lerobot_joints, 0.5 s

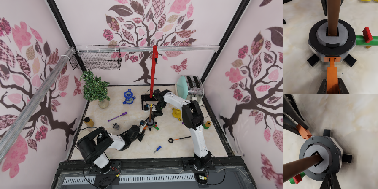R joints 29 130 104 -68 -30 -67, 332 -32 65, -27 42 -87, 96 12 -24, 0. L joints -50 91 19 36 -5 -5, 239 49 31, 60 -55 -59, -68 -74 0, 13. Camera -127 63 894, 65 -1 -76, -3 -100 -1
{"right_j1.pos": 29.0, "right_j2.pos": 129.8, "right_j3.pos": 104.4, "right_j4.pos": -68.4, "right_j5.pos": -29.9, "right_j6.pos": -66.7, "right_grip.pos": 0, "left_j1.pos": -50.0, "left_j2.pos": 90.7, "left_j3.pos": 18.5, "left_j4.pos": 36.0, "left_j5.pos": -5.1, "left_j6.pos": -5.1, "left_grip.pos": 15}

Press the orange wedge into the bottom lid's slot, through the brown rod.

{"right_j1.pos": 29.8, "right_j2.pos": 132.5, "right_j3.pos": 102.1, "right_j4.pos": -67.8, "right_j5.pos": -26.6, "right_j6.pos": -66.2, "right_grip.pos": 0, "left_j1.pos": -49.9, "left_j2.pos": 89.5, "left_j3.pos": 23.2, "left_j4.pos": 32.2, "left_j5.pos": -5.5, "left_j6.pos": -4.6, "left_grip.pos": 0}
